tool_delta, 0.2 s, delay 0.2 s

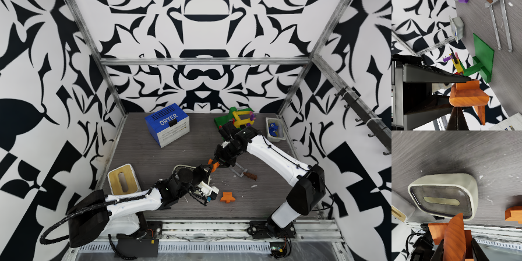R 98 712 361, -45 89 -7, 84 39 -37, 29. L 70 695 338, 73 23 65, -40 91 12, 0. Camera 894, 0 78 62, 100 0 0

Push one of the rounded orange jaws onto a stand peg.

R492491499504496498471 L510512502497503501500
